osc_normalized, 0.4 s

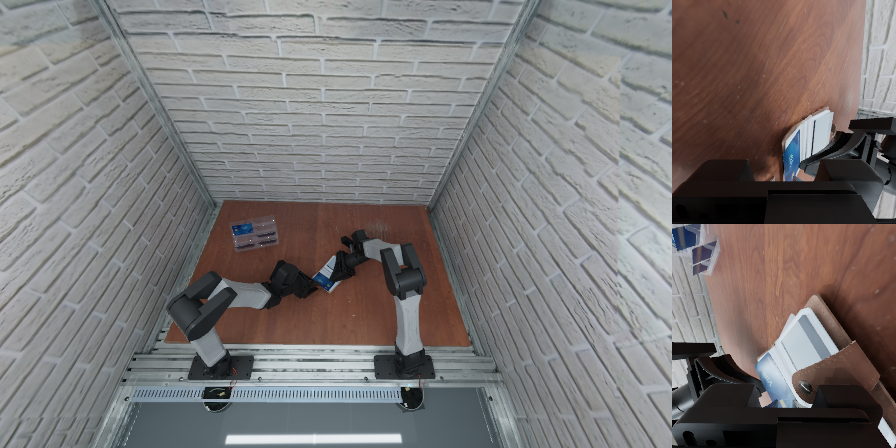R 312 -65 26, -11 76 -64, 3 -64 -77, 18. L 281 0 30, 54 -52 -66, 48 -45 75, 23. Camera -118 -52 935, 62 -2 -78, -1 -100 2

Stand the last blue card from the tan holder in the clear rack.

[-0.078, 0.080, 0.009, 0.008, 0.001, 0.076, 0.47, -0.002, 0.006, -0.004, -0.002, 0.006, 0.003, 0.37]
